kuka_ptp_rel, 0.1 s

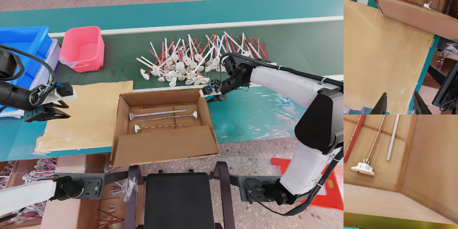R joints 18 128 99 -51 -38 -91, 404 -157 70, -7 63 -77, 93 33 19, 39. L joints 5 86 85 -85 15 73, 265 382 215, 9 -24 -97, -93 -37 1, 35. Camera 96 1 613, 37 1 -93, 1 -100 -1

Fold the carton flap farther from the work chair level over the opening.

R: PTP_REL {A1 0.03, A2 0.05, A3 0.10, A4 -0.11, A5 0.07, A6 0.04}
R: GRIP(80.0)
L: GRIP(36.5)
